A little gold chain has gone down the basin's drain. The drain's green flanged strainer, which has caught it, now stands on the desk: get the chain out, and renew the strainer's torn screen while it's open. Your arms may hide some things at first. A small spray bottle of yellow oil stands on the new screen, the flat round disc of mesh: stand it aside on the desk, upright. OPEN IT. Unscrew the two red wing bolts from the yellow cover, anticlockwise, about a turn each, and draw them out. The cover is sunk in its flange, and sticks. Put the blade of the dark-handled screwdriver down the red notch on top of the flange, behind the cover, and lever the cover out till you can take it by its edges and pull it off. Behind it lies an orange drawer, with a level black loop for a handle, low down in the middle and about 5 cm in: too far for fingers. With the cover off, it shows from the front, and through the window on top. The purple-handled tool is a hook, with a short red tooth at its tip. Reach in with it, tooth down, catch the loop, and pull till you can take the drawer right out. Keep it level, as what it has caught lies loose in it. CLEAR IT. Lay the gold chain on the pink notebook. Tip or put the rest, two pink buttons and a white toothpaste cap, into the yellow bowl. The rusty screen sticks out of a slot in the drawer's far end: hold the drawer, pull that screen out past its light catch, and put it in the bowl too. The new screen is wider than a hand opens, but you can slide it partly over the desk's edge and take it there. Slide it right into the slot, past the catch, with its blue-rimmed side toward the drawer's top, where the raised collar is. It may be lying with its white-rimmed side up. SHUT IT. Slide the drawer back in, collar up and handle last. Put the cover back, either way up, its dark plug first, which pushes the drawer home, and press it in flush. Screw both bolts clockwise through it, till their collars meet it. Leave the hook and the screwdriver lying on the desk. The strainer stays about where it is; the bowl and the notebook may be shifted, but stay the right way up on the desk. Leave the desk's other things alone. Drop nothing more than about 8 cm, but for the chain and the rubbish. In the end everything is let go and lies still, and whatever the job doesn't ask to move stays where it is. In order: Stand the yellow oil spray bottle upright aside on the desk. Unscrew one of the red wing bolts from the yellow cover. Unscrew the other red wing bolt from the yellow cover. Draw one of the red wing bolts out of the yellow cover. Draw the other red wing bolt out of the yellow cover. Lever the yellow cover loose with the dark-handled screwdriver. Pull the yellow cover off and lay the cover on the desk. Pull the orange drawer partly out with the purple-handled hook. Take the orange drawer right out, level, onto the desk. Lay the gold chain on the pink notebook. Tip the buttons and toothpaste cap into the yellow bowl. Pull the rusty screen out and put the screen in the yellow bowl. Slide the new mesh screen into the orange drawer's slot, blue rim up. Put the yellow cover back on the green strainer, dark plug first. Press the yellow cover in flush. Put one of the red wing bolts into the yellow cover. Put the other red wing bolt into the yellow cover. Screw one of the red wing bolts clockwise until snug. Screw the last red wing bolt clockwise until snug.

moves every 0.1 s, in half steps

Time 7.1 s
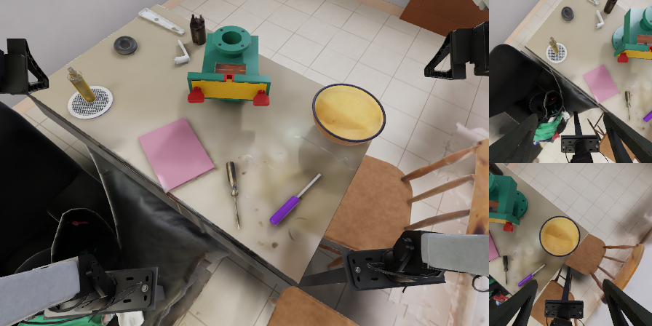C563 R592575334494588546599502511092 L417574317495588548600502508092

R484510500503506508460 L491520519506498501483
R466520503508512515460 L481542539510494503483
R451526499511518521479 L476556548514492502492
R458512492509516519500 L486536528510492501500
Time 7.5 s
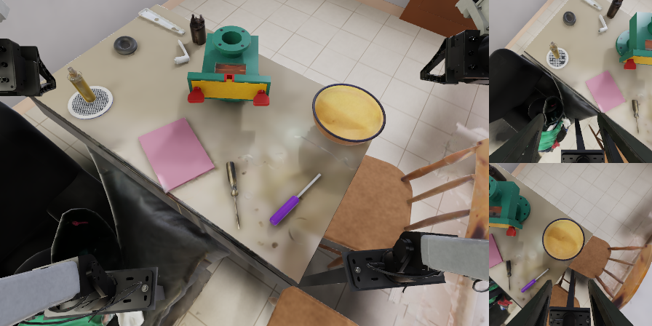C563 R587579336491587549600506507051 L415582325494585552600502509076

R460508491509520521500 L484530527512490500500
R457514498513522522500 L477530538518490501500
R449522495512524527500 L474544544518488501500
R464516491507522521500 L481534525512490500500
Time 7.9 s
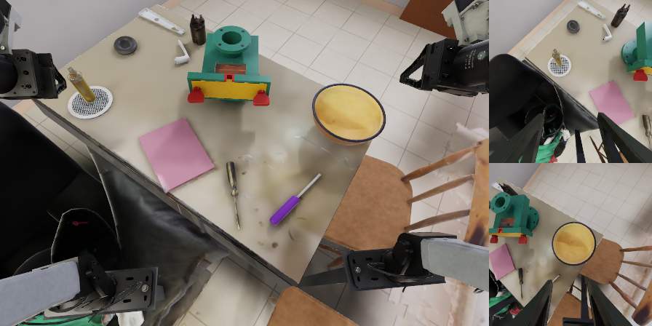C563 R580583336486582555599517501051 L412590332491581558599502512076

R467514493507524521500 L480534527512490500500
R463516497511524521500 L473538540514488502500
R457522496512526525500 L470548547516488502500
R473514494507524519500 L476542532508488499500
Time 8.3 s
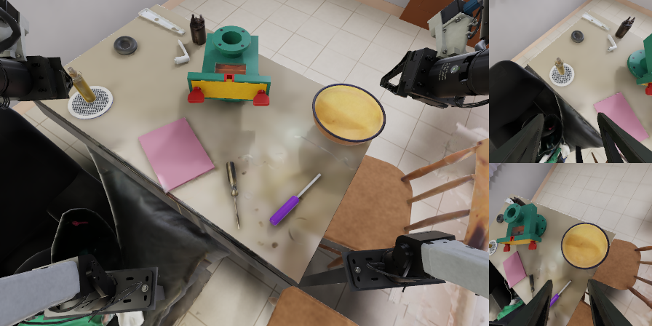C563 R572587336482577561596527495051 L409597340487575565599503516076

R473516496507526519500 L476550530506488499500
R468516500511526521500 L471548540512488500500
R461524497511528523500 L468560549514488500500
R477516495507524519500 L476552532506490497500
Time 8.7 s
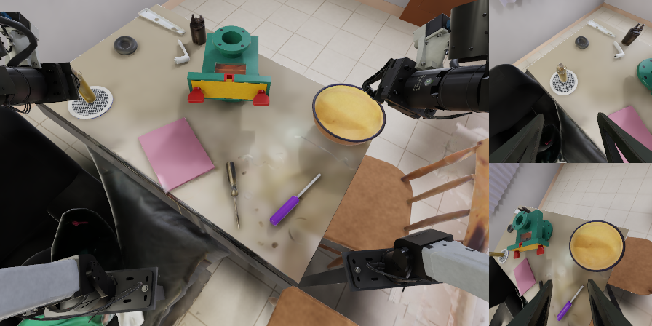C563 R565590336479572566592537489051 L405605347484569570598503520076

R479516497507526519500 L474552530506488497500
R474516502511528521500 L471546540512488500500
R464522499511528523500 L466558549514488500500
R479516497506526517500 L474556530506490499500
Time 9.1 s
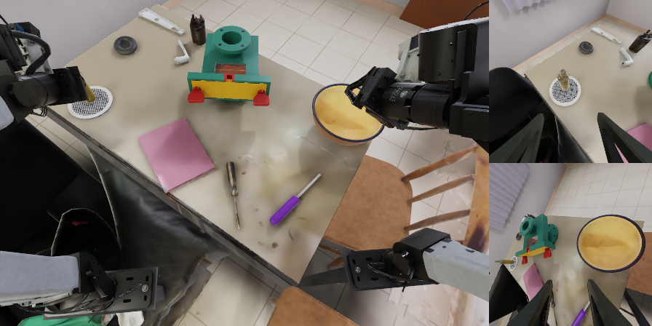C563 R558595336478567570587547483051 L402613355480564575597502524076

R482516499509528519500 L474556530506488499500
R474514504513530522500 L471550540512488500500
R468522500512530525500 L466560549512488500500
R484516500508526517500 L478554527504490497500
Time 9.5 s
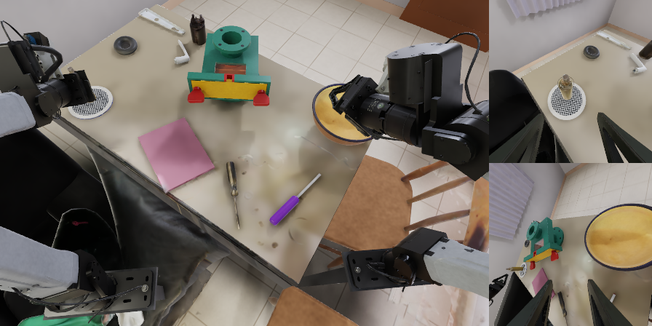C563 R551598336477561576580557479051 L398622362476558578596501528076

R478522503509530521500 L478550531499492496500
R463530507513534524500 L474538548504494497500
R470534502509530521500 L476526548504496499500
R472540502507534523500 L481500537506496501500
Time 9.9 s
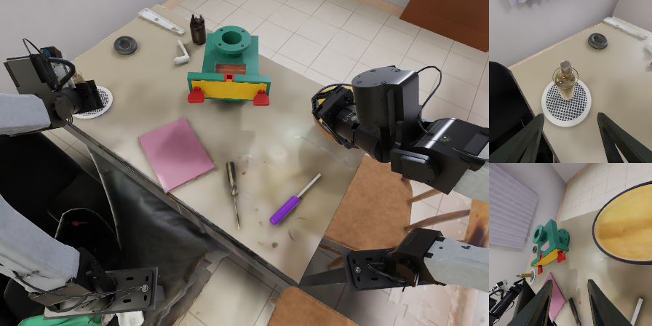C563 R543602337478554581570567475051 L396633366476562575595500530076

R465534507514538528500 L484472527510496503500
R474530504511532523500 L484462527512496502500
R482536502509534519500 L487468522510498503500
R480524505511534523500 L487470522510498503500
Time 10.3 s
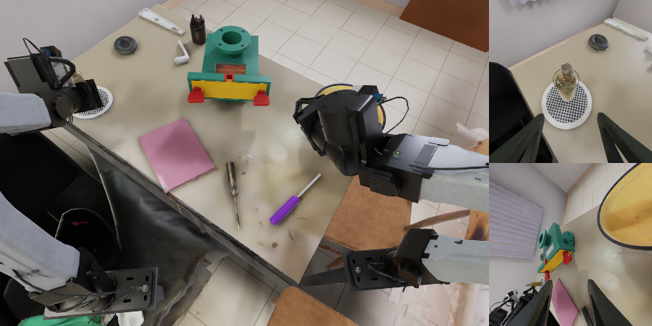C563 R535607338481546587557577472051 L396632367476561576595500530076

R472526504511532523500 L487470520508498503500
R492522501508526515500 L488478516506498501500
R496514503508524513500 L493490507
R496510501510522513500 L494500501
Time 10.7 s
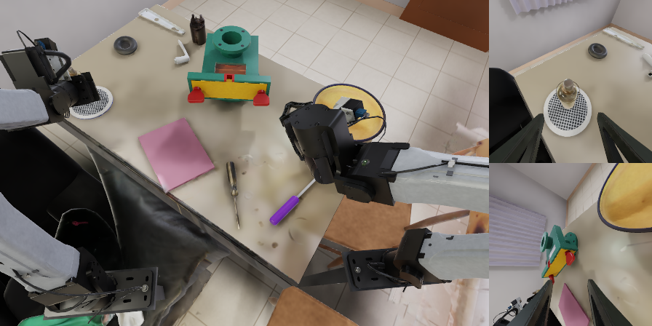C563 R530611338486541590548583470051 L395629369475558578595500531076

R490512499508518511500
R494510501507516509500
R496508501507516509500
R494506501507514509500
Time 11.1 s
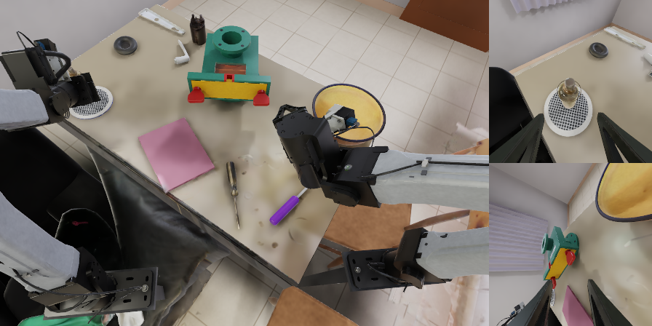C563 R528613338489539592542585469051 L394629369474558577595500531076

R492504501507514509500
R492502501507514509500
R494498501507512507500
R498492502507508505500
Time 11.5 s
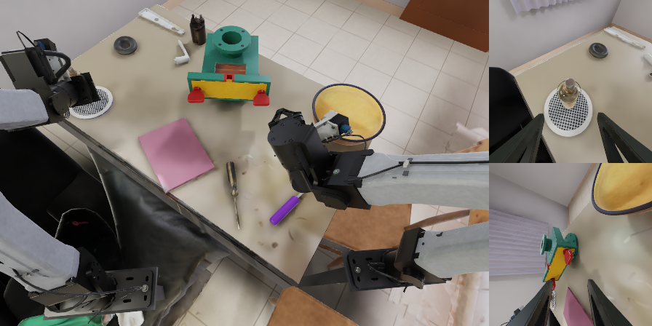C563 R526616338491537592539587469051 L394629369474558577595500531076

R498486502507508505500
R500486502505506503500
R500488502505506503500
R498488502505504503500
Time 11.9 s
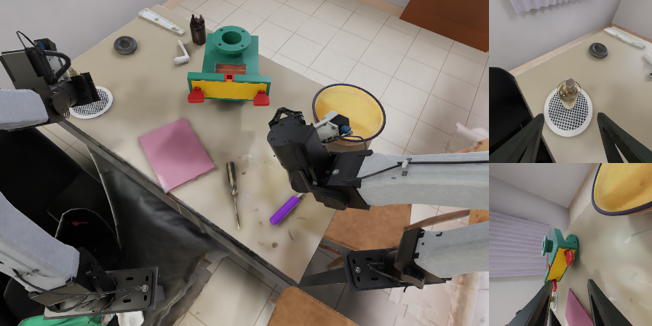C563 R527615338492536593537587469051 L394629369474558577595500531076

R498490502
R496490503
R496492501
R496494501
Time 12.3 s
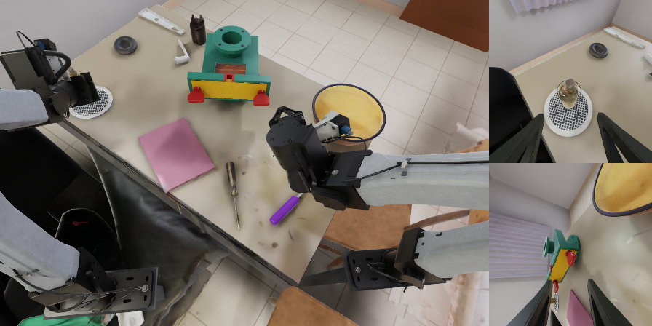C563 R526614338493535593536588470051 L394629369474558577595500531076

hold
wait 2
L494512515
L486526532
L481538541
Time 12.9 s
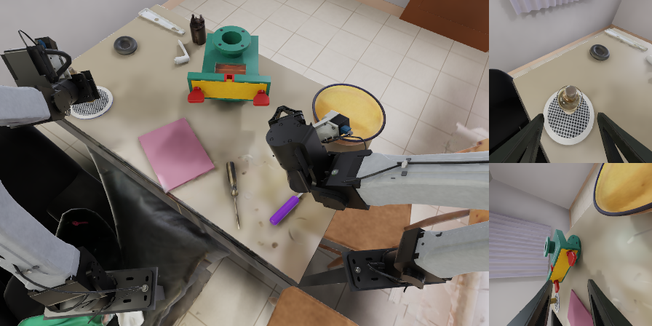C563 R526614338493535594536588470051 L393631373474557578595500532076

L481544539
L486532530500498500500
L491520523
L496510515
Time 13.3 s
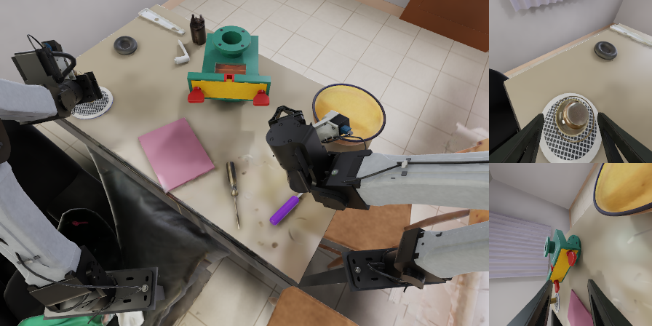C563 R526614338493535594536588470051 L390636378474558577595500532076

L499506510
L501504506500500500460
L502504502498500500460
L502504502498500500468
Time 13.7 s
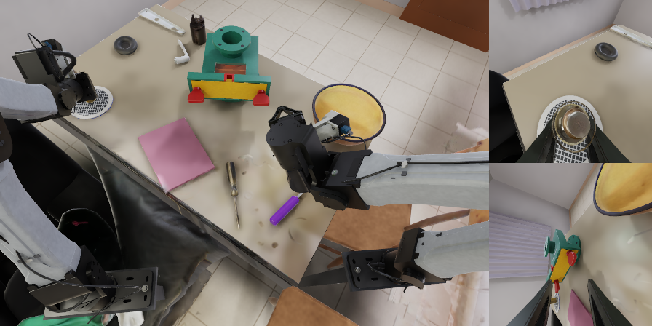C563 R526614338493535594536588470051 L390636379474557578595500532034

L502504500498500500485
L502506500498500500490
L502506500498500500490
L502506500498500500491
L503468506
L504430512
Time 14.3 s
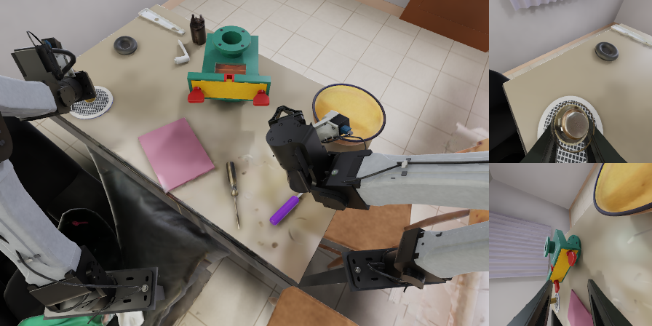C563 R526614338493535594536588470050 L390636379474560576595500532032

L502432540502502500490
L499434569510504503490
L500440587515506504490
L508478586506506501490
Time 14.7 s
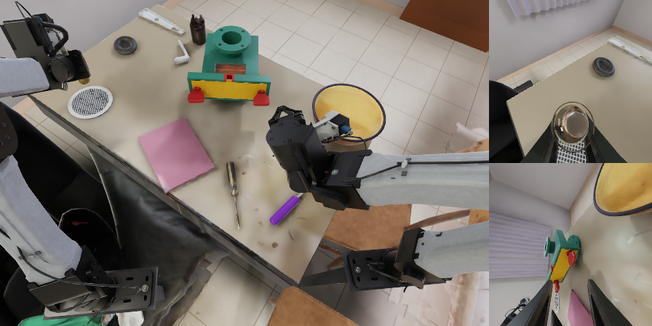C563 R526614338493535594536588470050 L387628389474558577595500532032

L513504581500508500490
L512502585502508500490
L508498586504506501490
L507496578506506501490
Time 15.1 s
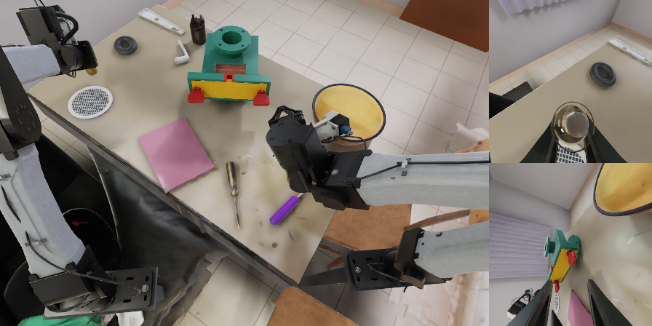C563 R526614338493535594536588470050 L387631403476559577596500529032

L507500566504506501490
L507510548
L507512535
L508512527
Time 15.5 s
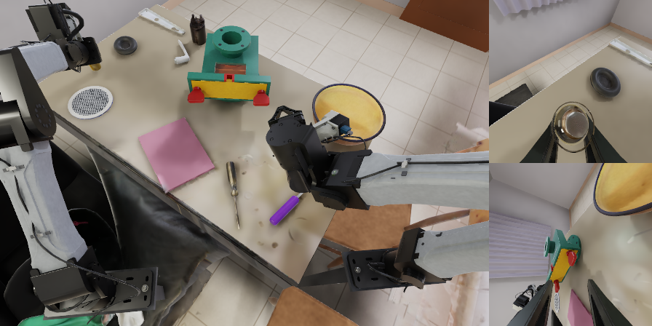C563 R526614338493535594536588470050 L387635410477559577596500529032

L509508523
L509504519
L510498517
L510498517
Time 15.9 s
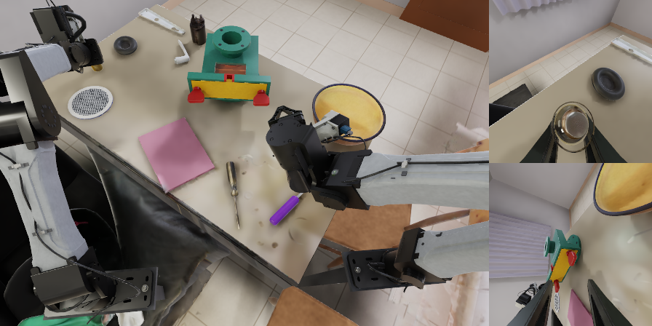C563 R526614338493535594536588470050 L386637412477559578596500529032

L510502517
L510506515
L512508511
L511510509
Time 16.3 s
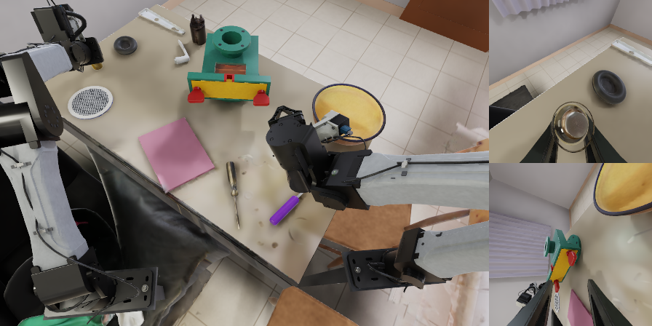C563 R526614338493535594536588470050 L386637414476558578596500529032

L513508508
L513508506
L513508504
L513508504
L513508504
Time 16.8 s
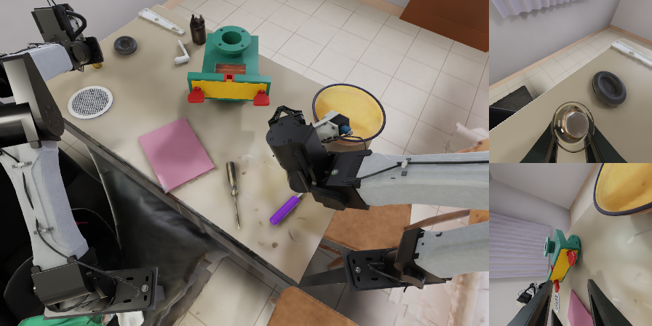C563 R526614338493535594536588470050 L385637414476557579596500529032

L512508502
L512508500500502498540
L508508499500502498540
L504508499500500498523
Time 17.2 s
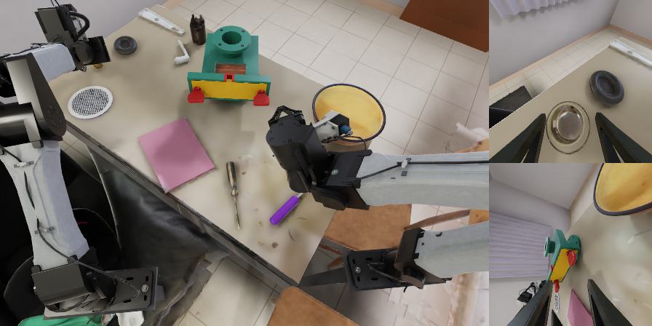C563 R526614338493535594536588470050 L387638415477557579596501528070

L500506498
L497504496
L497502496
L497502496
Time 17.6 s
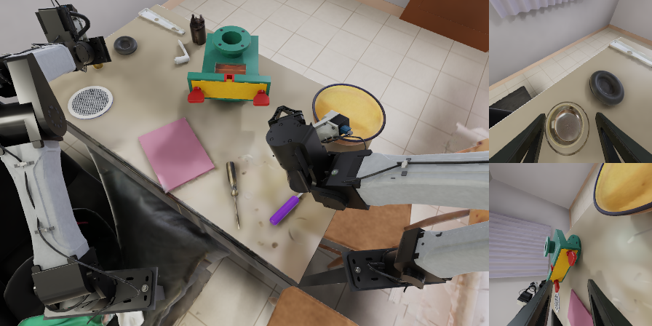C563 R526614338493535594536588470050 L387638415477557579596501528071

L497504496
L499504496
L497502496
hold
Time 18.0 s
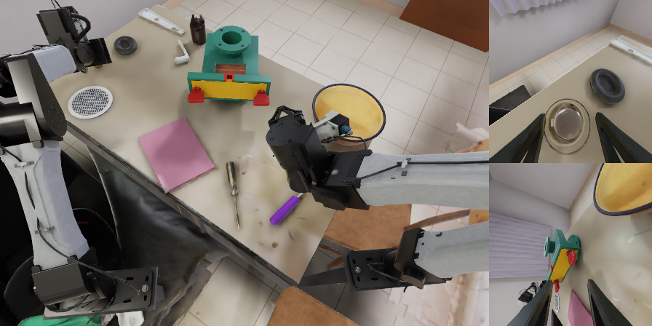C563 R526614338493535594536588470050 L387639414477558578596500528071

L498496500
L500494500
L500494500
L500494500
L500494502
L500494500
L500494500
L500494500
R493504505505504507500 L507476479
R485508508510506515500 L512456458502500502500
R483518508513510518500 L516426443506500503500
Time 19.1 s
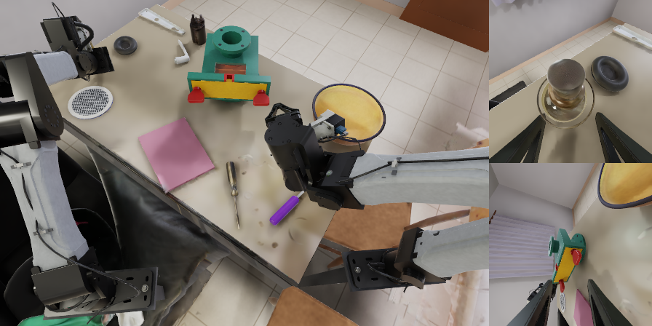C563 R523613340491530595529592474050 L389644408478562575596500528071

R492520501510510513500 L511398462513500504500
R496524501510512513500 L513384460515502506500
R496524503512514516500 L517398451513502506500
R496530503513516518500 L523416436507502507500
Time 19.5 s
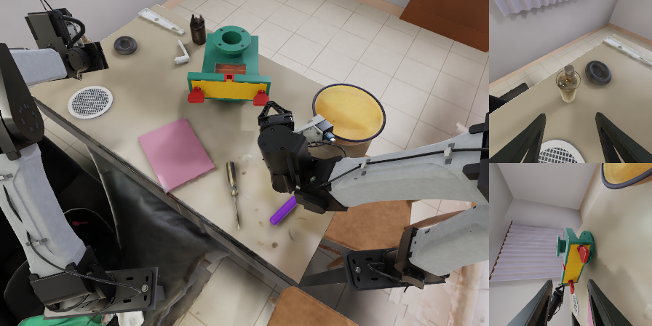C563 R518614342491520598516597481050 L391632400477558578596500528071

R504530497505512509500 L516436457507502505500
R502528500508514513500 L529442462508506513500
R492524503515516524500 L542448456509510521500
R494528501513514518500 L543458458505510522500
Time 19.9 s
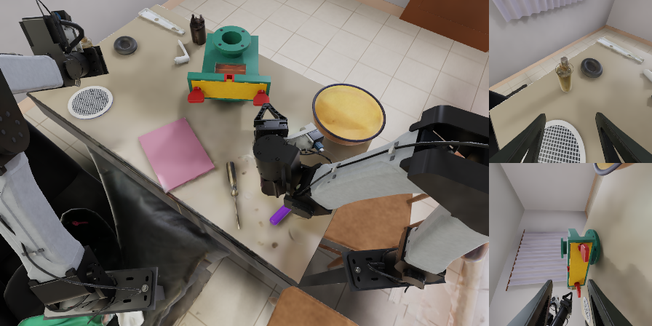C563 R516618343494512599503599488050 L397628392478556580597502524071

R497534510510514513500 L552460465506512529478
R497528523514514514500 L556468464509514539478
R499526520509512507500 L544478468505510534490
R509540535504508487500 L548482465503512536500
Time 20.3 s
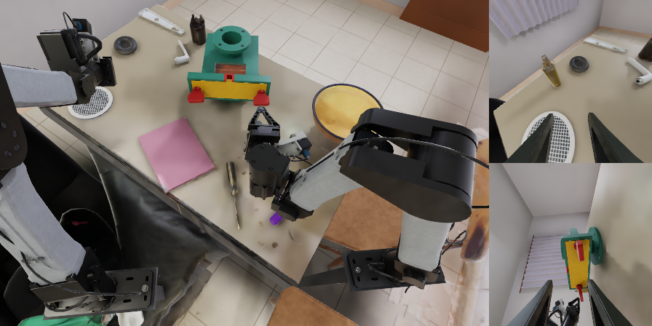C563 R513621345498504600492600496050 L406627387479550584598515516050

R516536554506508483500 L549476463508512539500
R517536552503506481500 L540472468507510535500
R512530531499502480500 L548474467505510538500
R501512510498498488500 L549474463508512541500
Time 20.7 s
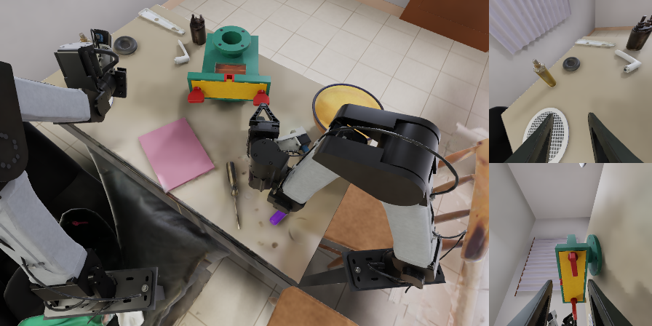C563 R515625352502502600497600498050 L415627381478544587595529509050

R499504506499498492500 L540476466507508535500
R503506506499498494500 L546478465505510536500
R505506503499498494500 L549476461508510539500
R505508503 L542476466507508535500
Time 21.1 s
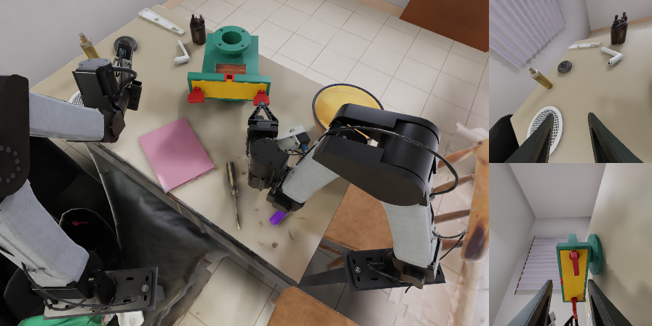C563 R515625352502501600498600499050 L425627375480538590590544502050

R505508503 L546478465507510537500
R506508503 L547478461508510539500
R504506501 L540480466507508533500
R504504499 L546480465507510535500
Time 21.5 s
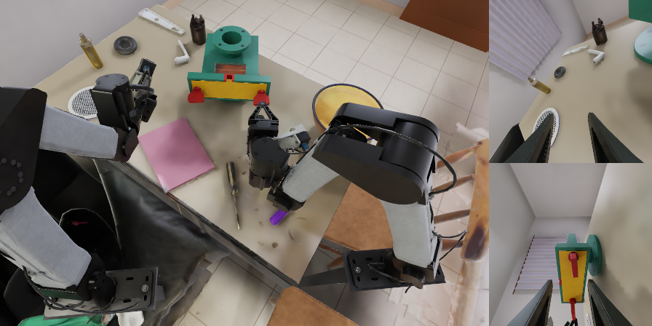C563 R515626352501502600500600498050 L434626369482531593582558496050

R504504497 L549478461509510539500
R504504497 L544482466507508533500
R504504497 L545484463505508536500
R502502498 L547480461509508539500
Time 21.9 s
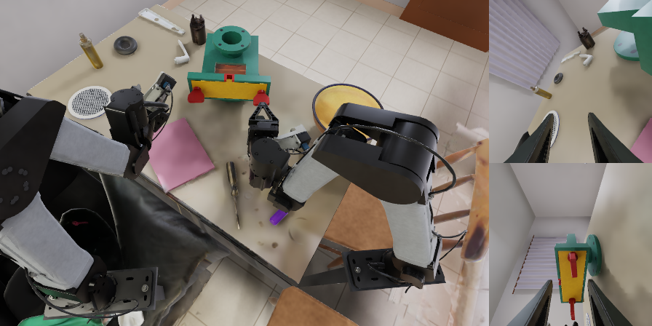C563 R515626352501502600500600498050 L443626363486525596571570492050

R502502500 L540480466509506533500
L544482466509508535500
L547478463511508537500
L542482468509506533500
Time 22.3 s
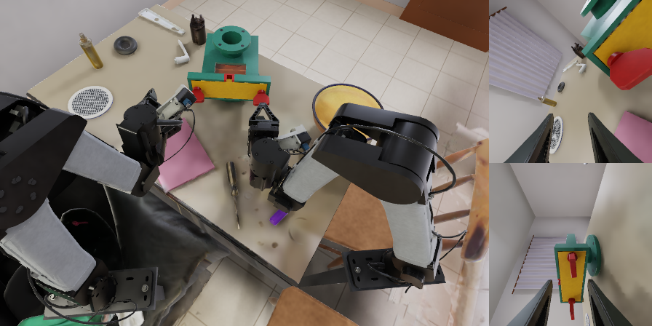C563 R515626352501502600500600498050 L453623358491517598559580491050

L544486466509506533500
L547482461513506535500
L542490466508504531500
L543502464505504536500
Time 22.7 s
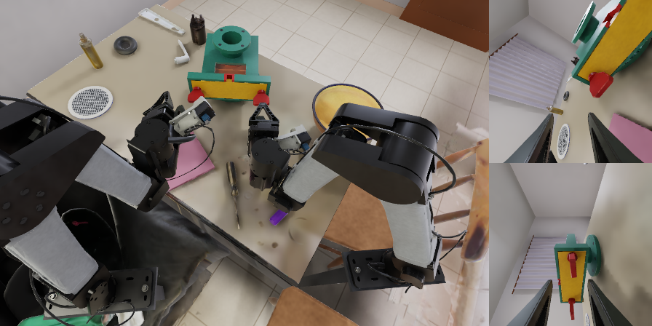C563 R515626352501502600500600498050 L462619352497508600547588495050

L547504461505504538500
L540506466505504534500
L537516479503502534500
L533522487501502534500
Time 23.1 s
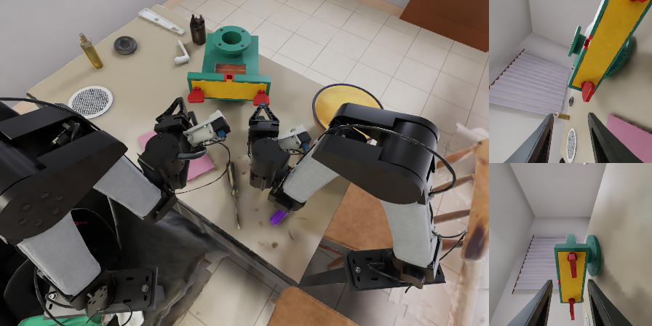C563 R515626352501502600500600498050 L471619347502503600534594496050

L525522492500500528500
L512518511501498520500
L501518524500496514500
L502516530499496510500
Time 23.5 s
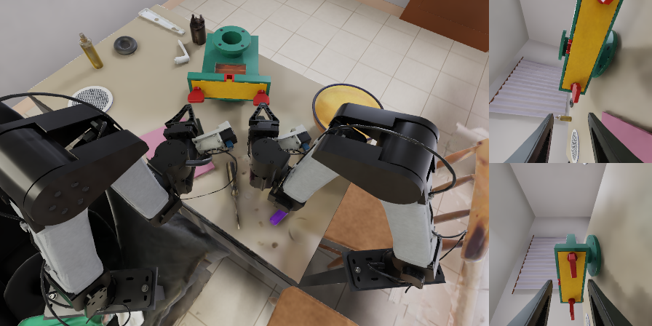C563 R515626352501502600500600498050 L473623347504505600524597494050

L504506532503496506500
L498504531503496504500
L498506529
L500504526503498504500
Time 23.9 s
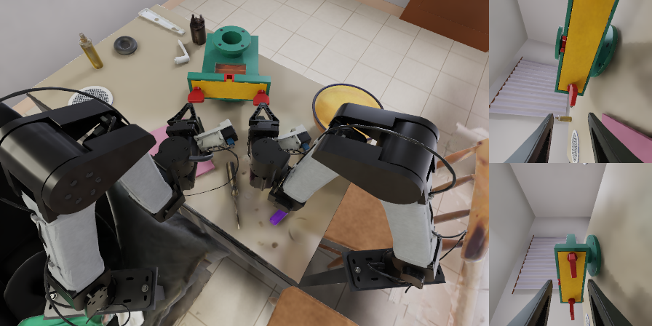C563 R515626352501502600500600498050 L473625349502506600522597494050

L504504528
L504502526
L503500522
L502496516
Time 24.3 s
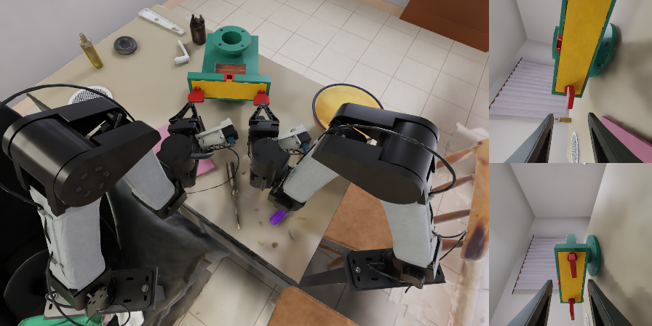C563 R515626352501502600500600498050 L473627351502506600521598494050

L502494514
L500494514
L500494514
L499496510
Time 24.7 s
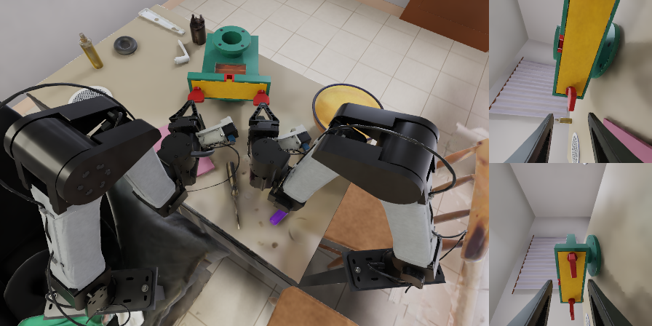C563 R515626352501502600500600498050 L473626352502505600521598495050

L501498506
hold
hold
hold
